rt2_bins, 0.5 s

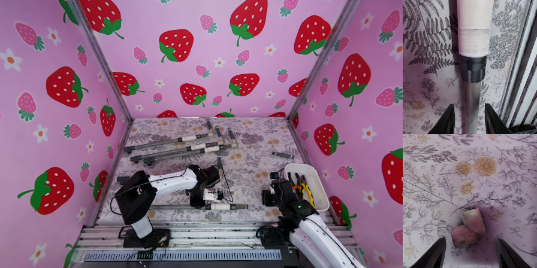R 179 -277 46, 57 1 -82, 1 -100 -1, 63. L 138 76 43, -14 2 -99, -99 1 14, 36. Camera -133 45 894, 64 1 -77, -1 -100 -2

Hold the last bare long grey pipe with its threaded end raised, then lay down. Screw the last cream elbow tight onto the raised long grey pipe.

0 128 128 128 128 128 128 81 128 127 128 128 127 128 156
